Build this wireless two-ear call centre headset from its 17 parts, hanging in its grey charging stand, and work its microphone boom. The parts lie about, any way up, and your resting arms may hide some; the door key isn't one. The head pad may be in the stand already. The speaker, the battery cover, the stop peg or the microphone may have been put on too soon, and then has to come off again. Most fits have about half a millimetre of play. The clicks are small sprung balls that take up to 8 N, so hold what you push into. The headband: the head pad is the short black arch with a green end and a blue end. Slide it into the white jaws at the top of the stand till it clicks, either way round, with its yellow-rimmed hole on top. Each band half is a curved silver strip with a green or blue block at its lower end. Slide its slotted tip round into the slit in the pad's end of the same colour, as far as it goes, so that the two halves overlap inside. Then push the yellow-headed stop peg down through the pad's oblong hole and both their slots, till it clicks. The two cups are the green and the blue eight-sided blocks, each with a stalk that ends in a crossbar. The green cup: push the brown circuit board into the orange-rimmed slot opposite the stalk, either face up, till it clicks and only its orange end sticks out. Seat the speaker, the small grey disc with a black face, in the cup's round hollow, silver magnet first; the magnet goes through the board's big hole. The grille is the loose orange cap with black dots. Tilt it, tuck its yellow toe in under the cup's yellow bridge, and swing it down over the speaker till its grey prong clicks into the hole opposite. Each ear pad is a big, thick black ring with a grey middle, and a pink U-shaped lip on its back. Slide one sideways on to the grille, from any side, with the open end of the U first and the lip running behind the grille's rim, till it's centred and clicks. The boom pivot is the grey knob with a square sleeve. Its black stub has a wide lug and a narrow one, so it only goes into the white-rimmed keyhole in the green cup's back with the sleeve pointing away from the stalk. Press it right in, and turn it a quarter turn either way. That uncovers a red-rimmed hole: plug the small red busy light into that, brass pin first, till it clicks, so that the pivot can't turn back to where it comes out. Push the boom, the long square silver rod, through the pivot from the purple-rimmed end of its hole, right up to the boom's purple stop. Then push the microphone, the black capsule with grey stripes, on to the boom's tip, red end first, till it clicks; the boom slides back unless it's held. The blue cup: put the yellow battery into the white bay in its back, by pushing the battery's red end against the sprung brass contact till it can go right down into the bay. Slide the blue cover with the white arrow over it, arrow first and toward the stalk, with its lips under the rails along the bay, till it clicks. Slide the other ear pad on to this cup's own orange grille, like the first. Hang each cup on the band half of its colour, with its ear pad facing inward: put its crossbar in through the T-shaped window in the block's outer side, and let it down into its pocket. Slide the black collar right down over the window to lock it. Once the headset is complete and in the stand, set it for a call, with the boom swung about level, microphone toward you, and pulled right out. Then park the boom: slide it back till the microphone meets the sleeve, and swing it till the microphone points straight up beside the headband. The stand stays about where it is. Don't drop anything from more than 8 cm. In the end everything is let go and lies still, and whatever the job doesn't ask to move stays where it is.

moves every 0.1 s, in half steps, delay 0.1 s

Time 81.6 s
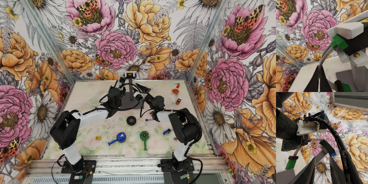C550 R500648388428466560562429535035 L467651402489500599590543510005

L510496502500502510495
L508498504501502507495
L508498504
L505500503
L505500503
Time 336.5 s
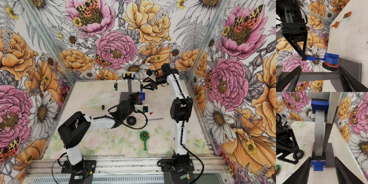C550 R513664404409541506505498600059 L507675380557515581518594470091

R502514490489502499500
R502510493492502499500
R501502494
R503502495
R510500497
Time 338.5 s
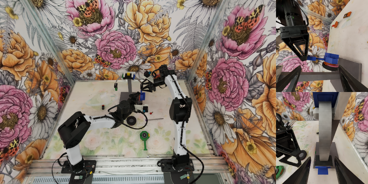C550 R511666402409542504505502600059 L507675380557515581518594470091

hold
R498504501
R498504501
R498504501
R498504501
R500504500
R500504500
R498504501
R498504501
R500504500497500500495
R500504500497500500495
R500504503497500500494
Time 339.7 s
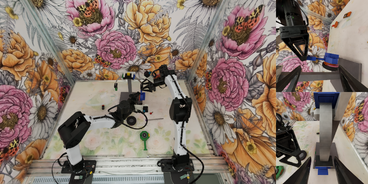C550 R511666402409542504505502600055 L507675380557515581518594470091

R500504503497500500494
R500504503497500500494
R500504500500500500494
R500502500500500500494
R500500500500500500494
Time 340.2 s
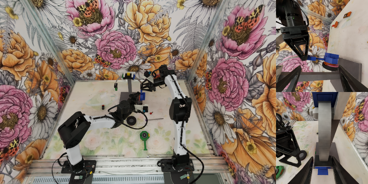C550 R511666402409542504505502600045 L507675380557515581518594470091

R500500500500500500494
R500500500500500500494
R500500500500500500494
R500500500500500500494
R500500500500500500494
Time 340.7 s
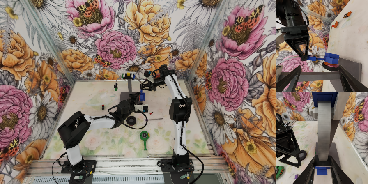C550 R511666402409542504505502600036 L507675380557515581518594470091

R500500500500500500495
R500500500500500500495
R500500500500500500507
hold
hold
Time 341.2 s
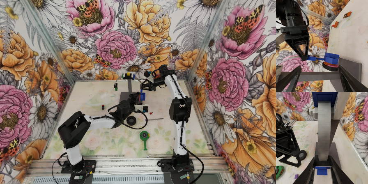C550 R511666402409542504505502600036 L507675380557515581518594470091

hold
R498504501
R500508503503500500500
R500512503
R498516501
R500514500
R500512500
R500512497
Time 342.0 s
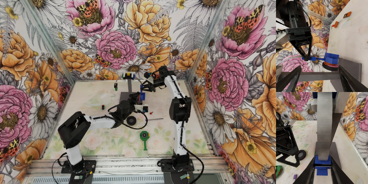C550 R511669403409542503504502600036 L507675380557515581518594470091

R500512497499502498500
R502512496496502495500
R503516497497502493500
R503510497498502494500
R503506497498502494500
R503506497498502494500
R503506497498502494500
R503506497498502494500
R503506497498502494500
R504506499498502494500
R504506499498502494500
R504506499499502496500
R503506497
R503504497
R503504497
R503504497
R502504499
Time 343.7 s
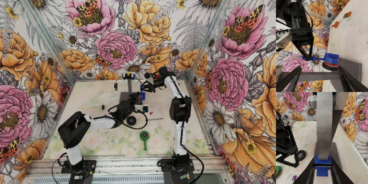C550 R511670402408540503505502600036 L507675380557515581518594470091

R502504499
R500504500
R501504502
hold
R501504502
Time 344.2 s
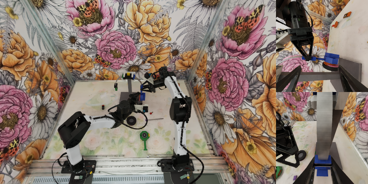C550 R511670402408540503505503600036 L507675380557515581518594470091

R490480498507498505500
R481458495513494513500
R483462498510494512520
R487468500509494511520
R489470499508496509512
R490474500508496509500
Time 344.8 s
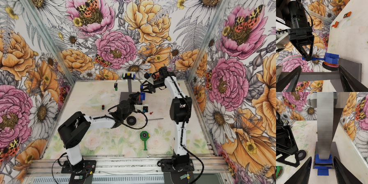C550 R511670402409542504506503600055 L507675380557515581518594470091

R518476488500496503500 L490504472488504492500
R548480474489496496500 L480510444479508484500
R558492453478498479500 L463514429453512464500
R557516443468504464500 L456498430433514446500
R533546417458508452500 L452488444420512433500
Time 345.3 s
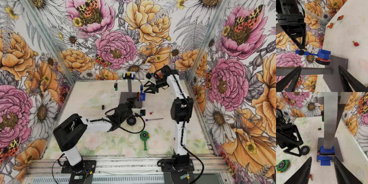C550 R520671397416554501509511599055 L502679371562523575525585453091

R512554397456510443500 L444498453412508432500
R495544383464514439500 L444514456406506437500
R488530386474518436500 L447522450403506440500
R487530395485524437500 L451518449400506440460
R489536406495530437500 L452514447400504440460
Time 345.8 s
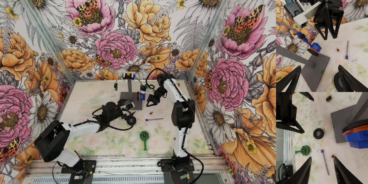C550 R522683370448584484524532592055 L489678365572532561551535422072

R488542412505536439500 L453510448401504441465
R486540416513538440500 L453510445401504444485
R478538415523536448500 L454508447401502444492
R472536412529534453500 L456506446399502445500
R465534418530522468500 L456504446400502447500
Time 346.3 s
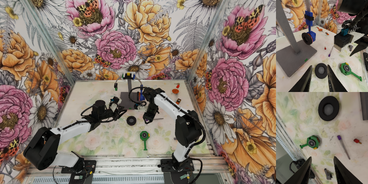C550 R521694340494599490546512588055 L477680360582535544556463426038

R456530427530514480500 L456502446400502447500
R462530459522508495500 L456500446402504448500
R471532477511506504500 L456500446400504450500
R473518499506506511500 L455498451404504452500
R472504507503506513500 L454500452408504453500
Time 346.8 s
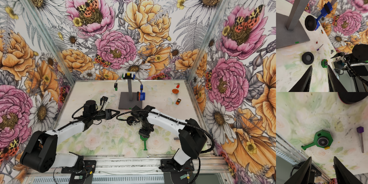C550 R520701329507600498546499589055 L466681357590531531542418462038

R468492511503504516500 L458502457420504459500
R469492510503502516500 L463504463430504464500
R471492508503502516500 L472508471447504473500
R469492507503502516500 L475510479461502480500
R474492506501502514500 L488508482474504487500
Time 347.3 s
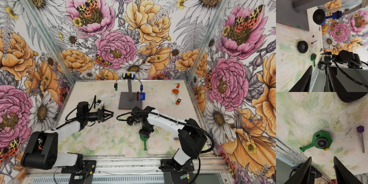C550 R519701330506600500547498588055 L457683354594523525524403498038

R477492503500502513500 L495504484482504491500
R478492502499502511500 L499502486489506493500
R480492501499500511500 L499502486492504496500
R484492503499500508500 L498502488493504495500
R487492503501500507500 L498502488495504497500
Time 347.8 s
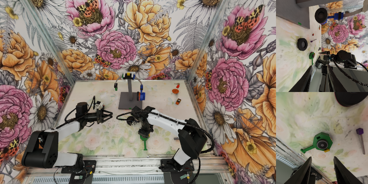C550 R518701330503600499548500588055 L457683354595522523522403502038

R491492505 L498502491495504497500
R495494504 L499502493
R497496503 L499500496
L500500497
L500500500
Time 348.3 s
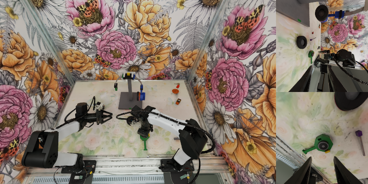C550 R517701330500600500548500588055 L457683352595521521521402505037

hold
hold
R495520509503502500500
R490536513505504503500
R490546516507504505500
R499554506502504499500
